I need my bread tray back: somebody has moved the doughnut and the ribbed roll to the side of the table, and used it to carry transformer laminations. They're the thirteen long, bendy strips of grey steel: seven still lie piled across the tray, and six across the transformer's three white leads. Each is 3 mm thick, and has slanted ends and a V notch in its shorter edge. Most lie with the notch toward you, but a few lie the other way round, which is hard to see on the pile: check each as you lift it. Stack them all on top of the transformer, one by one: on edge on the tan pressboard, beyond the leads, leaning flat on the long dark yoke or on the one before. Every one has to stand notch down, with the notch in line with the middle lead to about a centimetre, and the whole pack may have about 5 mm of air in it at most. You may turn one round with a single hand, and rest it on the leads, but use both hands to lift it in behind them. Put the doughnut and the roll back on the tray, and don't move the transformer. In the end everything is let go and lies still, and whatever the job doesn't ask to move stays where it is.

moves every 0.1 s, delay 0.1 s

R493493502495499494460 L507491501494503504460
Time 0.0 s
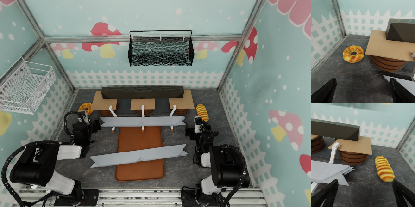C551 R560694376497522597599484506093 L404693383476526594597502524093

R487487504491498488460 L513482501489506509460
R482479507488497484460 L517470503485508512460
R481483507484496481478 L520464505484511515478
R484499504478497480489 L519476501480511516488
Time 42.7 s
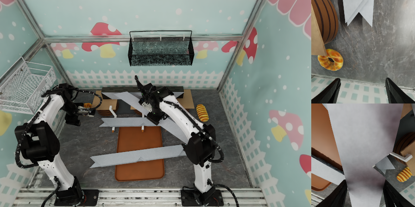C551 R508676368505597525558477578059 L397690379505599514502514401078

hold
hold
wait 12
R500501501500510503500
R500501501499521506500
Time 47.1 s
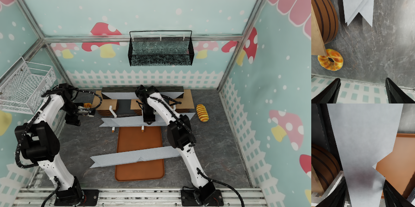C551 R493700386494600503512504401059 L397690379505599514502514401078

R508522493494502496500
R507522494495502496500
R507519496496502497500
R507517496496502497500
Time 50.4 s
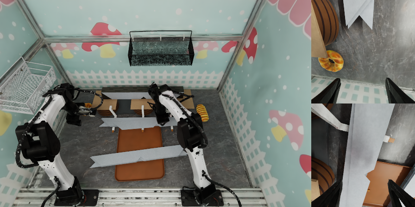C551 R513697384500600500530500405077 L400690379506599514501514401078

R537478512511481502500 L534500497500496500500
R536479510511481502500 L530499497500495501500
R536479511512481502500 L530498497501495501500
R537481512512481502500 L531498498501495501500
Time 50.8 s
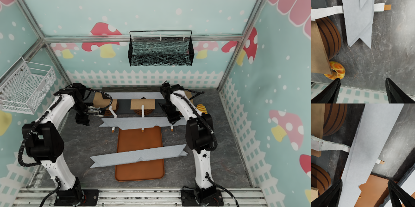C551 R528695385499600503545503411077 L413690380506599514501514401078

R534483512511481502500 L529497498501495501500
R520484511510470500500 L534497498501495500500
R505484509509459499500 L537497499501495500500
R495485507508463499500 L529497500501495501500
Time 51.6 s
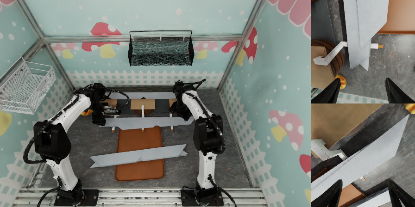C551 R538695385502600505588501452077 L434690379505599515503515401078

R492484504507437495500 L533499501500495501500
R492484504507447496500 L527499502500495501500
R492484504507442496500 L532500501500496501500
R492484504507436495500 L534500500500495501500
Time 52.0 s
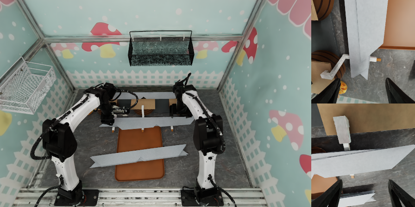C551 R539695383504600505600496502077 L445689379505599515504514401078

R492484504507446496500 L526500502500495501500
R492484504507442495500 L531500500500496501500
R492484504507436495500 L533500500500496501500
R492484504507446496500 L526500501501496501500
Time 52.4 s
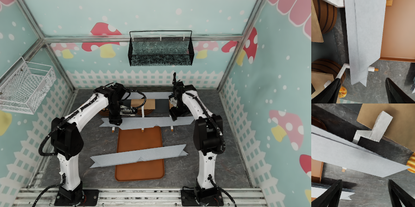C551 R540695382505600507584492553077 L456689380505599515506514401078

R492484503507445496500 L529500499500496501500
R492484504507446496500 L526500499500496501500
R492484503506447496500 L527499502500496501500
R492484503506461498500 L519501499500496502500
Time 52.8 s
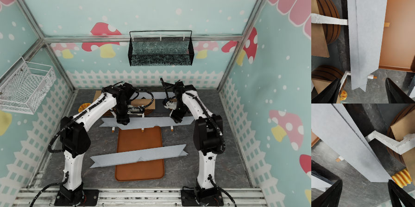C551 R542695382507599509547489588077 L466689380505599515507515401078

R491484503506468500500 L515502498500497502500
R491484503506473500500 L511502499500497502500
R491484503506475501500 L512500501500497501500
R491484503506479501500 L512501501
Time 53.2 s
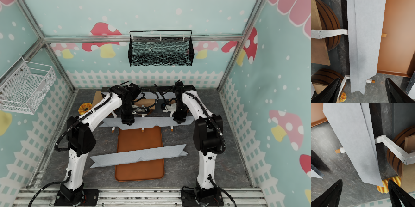C551 R543695382507599510518488598077 L471689380505599515508515401078

R491484503506482502500 L511501499
R491484503507483502500 L510501499
R491484504507484502500 L510501500
R491485503506485502500 L510501500
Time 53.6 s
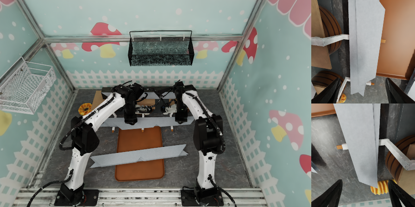C551 R543695382507599511503489599077 L475689380505599515509514401078

R491485502506487502500 L507502499
R491485502506491503500 L505502499
R491484503506493503500 L502502499
R492485502506495503500 L501501501
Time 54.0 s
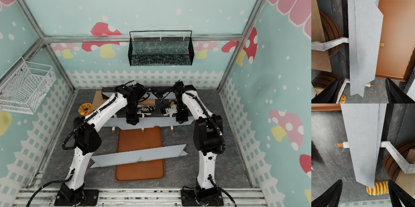C551 R543695382507599512494488599077 L477689380505599514509514401078

R492484502506496504500 L501501501
R491484503506497504500 L502501501
R492487501505497504500 L502502501
R493492501503498503500 L501501500
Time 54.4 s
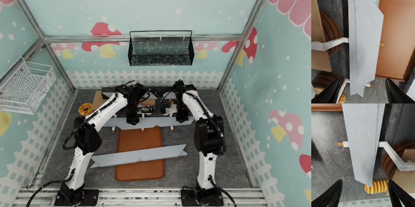C551 R543692383506599515491485599077 L477689380504599515510514402078

R496498500
R498502500
R499503500
R500503499
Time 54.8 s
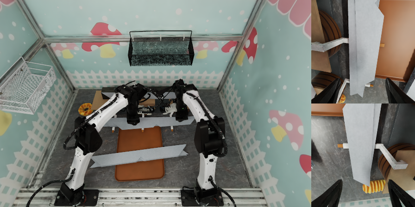C551 R541691383503598518490483598077 L477689380504599515510514402078

R500503499
R500502500
R500501500
hold
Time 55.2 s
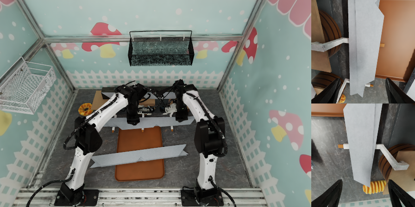C551 R541691383503598517490483598077 L477689380504599515510514402078

R500515502495500499500 L498514500496499500500
R499526503491499499500 L496526499492498499500
R499529503490499499500 L496529499491498499500
R499530503490499499500 L496534498489498499500
R500523501491499499500 L496530500490498499500
R500518502493499499500 L497526499491499498500
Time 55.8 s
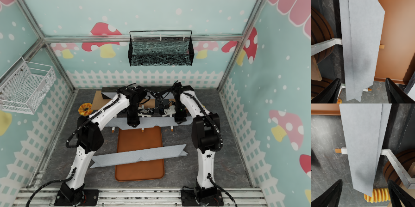C551 R541700384504600509489492599077 L476696380503600508511508401078

R500517501493499499500 L498522499492499498500
R501516500493499499500 L499517498493499497500
R501512499494499500500 L499514498494500498500
R501511499495499500500 L499513499495500498500
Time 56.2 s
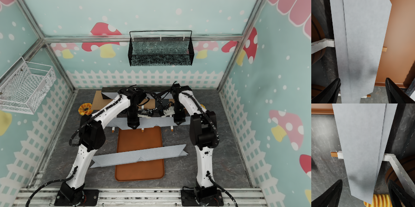C551 R540704385504600504489496599077 L476702380503600502513501401078

R502511498496499500500 L499513499496500498500
R502512498497499499500 L499514499497500498500
R503514499497500499500 L499515499
R503514498497500499500 L499512498
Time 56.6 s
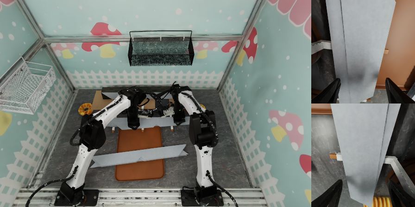C551 R540705385504600504488497599077 L476705380504600500514500401078

R503513497497500499500 L499507500
R503512497496500499500 L499505499
R503510497496500499500 L499504499
R503510497497500499500 L498504498
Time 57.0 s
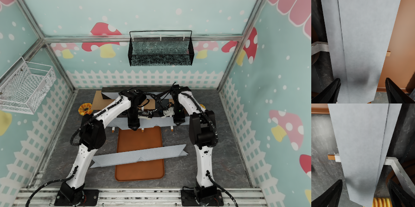C551 R540706385504600504488497599077 L476706380504600500514500401078

R503509497497500499500 L498503498
R503507498 L498503498
R502505498 L499501499
R502503498
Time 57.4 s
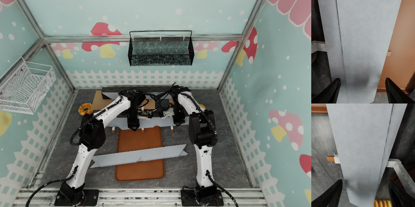C551 R540708385504600502488499599077 L475707380505600499514498401078

hold
hold
hold
hold
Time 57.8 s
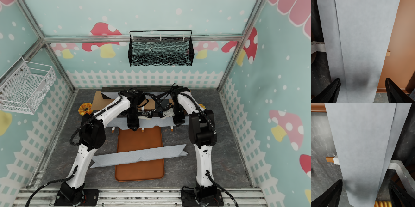C551 R540709384505600501487500599077 L475707379505600498514497401078

L500501500
hold
hold
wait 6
R500500500500500500476 L500500500500500500476
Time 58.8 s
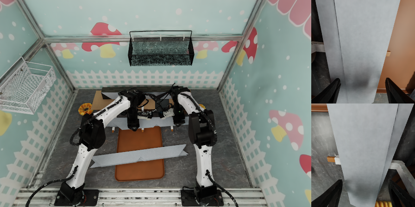C551 R540709384505600501487500599077 L475707379505600498514497401078

R500500500500500500476 L500500500500500500476
R500500500500500500488 L500500499500500501487
R500500500500500500495 L500500499500500501495
R500500500500500500495 L500500500500500501495
